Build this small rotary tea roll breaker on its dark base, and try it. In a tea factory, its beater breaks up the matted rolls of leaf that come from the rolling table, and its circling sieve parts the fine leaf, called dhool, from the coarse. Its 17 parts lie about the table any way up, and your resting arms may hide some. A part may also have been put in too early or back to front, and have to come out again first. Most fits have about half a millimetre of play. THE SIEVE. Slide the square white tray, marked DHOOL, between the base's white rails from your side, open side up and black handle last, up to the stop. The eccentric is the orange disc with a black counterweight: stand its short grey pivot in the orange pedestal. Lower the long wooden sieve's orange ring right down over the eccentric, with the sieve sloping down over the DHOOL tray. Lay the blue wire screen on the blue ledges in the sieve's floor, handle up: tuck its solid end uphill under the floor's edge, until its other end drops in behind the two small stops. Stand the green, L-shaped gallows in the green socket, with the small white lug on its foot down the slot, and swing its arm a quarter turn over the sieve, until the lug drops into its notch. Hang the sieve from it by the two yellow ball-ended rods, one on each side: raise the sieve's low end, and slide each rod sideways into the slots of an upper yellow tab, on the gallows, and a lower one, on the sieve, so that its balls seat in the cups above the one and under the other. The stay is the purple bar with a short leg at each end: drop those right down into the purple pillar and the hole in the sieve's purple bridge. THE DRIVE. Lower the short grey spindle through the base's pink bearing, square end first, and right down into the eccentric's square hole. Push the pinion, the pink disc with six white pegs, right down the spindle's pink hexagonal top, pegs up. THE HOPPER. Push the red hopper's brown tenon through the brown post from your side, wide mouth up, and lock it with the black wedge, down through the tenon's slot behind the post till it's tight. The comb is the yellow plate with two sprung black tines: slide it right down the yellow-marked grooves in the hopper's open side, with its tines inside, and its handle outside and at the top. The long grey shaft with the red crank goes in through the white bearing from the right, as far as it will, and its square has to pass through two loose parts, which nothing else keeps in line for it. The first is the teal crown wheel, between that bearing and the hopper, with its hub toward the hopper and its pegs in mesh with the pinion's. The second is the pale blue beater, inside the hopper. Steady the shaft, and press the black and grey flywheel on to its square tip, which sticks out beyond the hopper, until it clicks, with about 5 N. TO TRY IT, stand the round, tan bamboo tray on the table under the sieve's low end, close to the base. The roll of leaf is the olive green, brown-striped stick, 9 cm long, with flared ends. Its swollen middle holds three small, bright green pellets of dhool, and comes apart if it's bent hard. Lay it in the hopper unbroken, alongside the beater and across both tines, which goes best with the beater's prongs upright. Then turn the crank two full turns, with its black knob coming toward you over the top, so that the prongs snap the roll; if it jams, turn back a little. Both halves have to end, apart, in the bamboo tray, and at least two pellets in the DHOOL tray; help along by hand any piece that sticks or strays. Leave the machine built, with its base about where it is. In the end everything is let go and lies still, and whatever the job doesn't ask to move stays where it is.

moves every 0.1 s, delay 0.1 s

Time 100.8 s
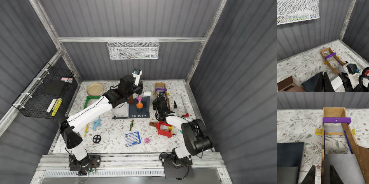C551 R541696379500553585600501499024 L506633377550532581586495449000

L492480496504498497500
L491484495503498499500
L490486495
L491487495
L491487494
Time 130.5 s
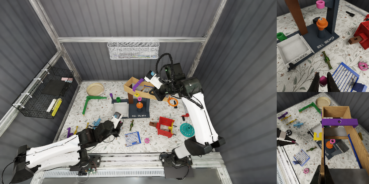C551 R515626346441571538555501583005 L471681326548558566581500442012

R490484498509493503497
R492483498509494503497
R493481497510494503497
R494481497510494503497
R494481497510494503497
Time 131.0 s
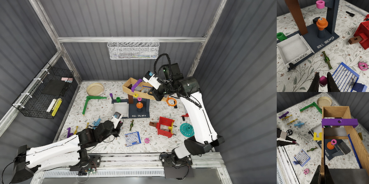C551 R514627346440571537554501584005 L471681326548558566581500442012

R495481497509495503497
R496482496509495503497
R497483496508496502497
R498485496506496502497
R499487495505497502497
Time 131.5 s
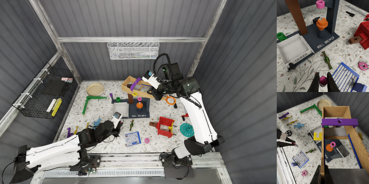C551 R513625347439568540552497586005 L471681326548558566581500442012

R500492496503498502497
R501498497
R501501498
R500503500
R501504501
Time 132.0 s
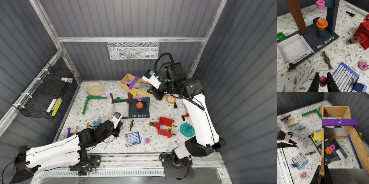C551 R513621345436565541550495587005 L471681326548558566581500442012

R501504502
R501504502
R500503501
R500502501
hold
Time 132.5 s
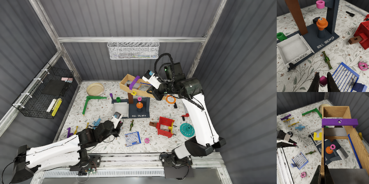C551 R513622345436566540550495587005 L471681326548558566581500442012

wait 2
R487507499499497500497
R475513499499494499497
R466520498498492499497
R464522499499491499497
R466525504499493498497
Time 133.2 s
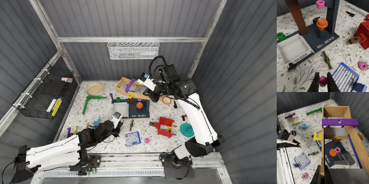C551 R506626344434567534542496590005 L471681326548558566581500442012

R467525506500493498497
R465528507500493498497
R463532507500493498497
R473525507500496498497
R473525507500495498497
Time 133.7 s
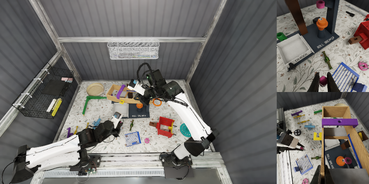C551 R493636343431568524531498595005 L471681326548558566581500442012

R473526507501495499497
R477522506501496499497
R475527504500494498497
R474527504500493498497
R473529503501492498497
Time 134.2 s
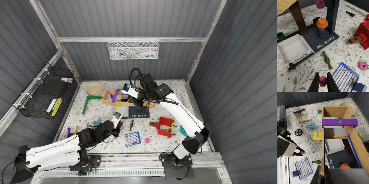C551 R485645343430569519525499597005 L471681326548558566581500442012

R472532501500492498497
R475530500500492498497
R476527500500492499497
R479523500500493499497
R481521499500493500497
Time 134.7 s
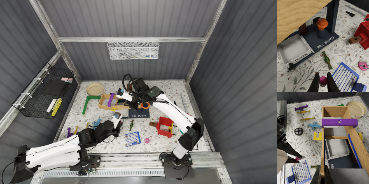C551 R476655344430570513517498598005 L471681326548558566581500442012

R483520498500494499497
R484521498499494499497
R484521498499494499497
R484522498499494499497
R485523497499493498497
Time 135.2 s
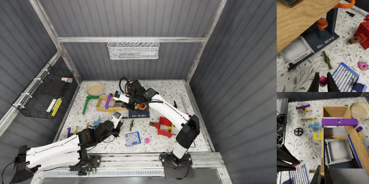C551 R471660344429570510512498599005 L471681326548558566581500442012

R485523496499493498497
R485523496499493498497
R486524495499493499497
R486525495498493499497
R486525496498493498497
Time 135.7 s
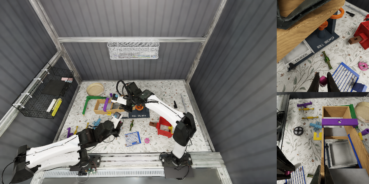C551 R467667344429570506506498600005 L471681326548558566581500442012

R488526500498494498497
R491526502499494498497
R494521502499495499497
R497519503499496499497
R499517505498497499497
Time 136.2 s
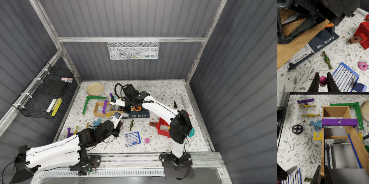C551 R464673345430571503502498600005 L471681326548558566581500442012

R501516505498498499497
R502517506498498499497
R503517505498498499497
R502517504498498498497
R501516503497498498497
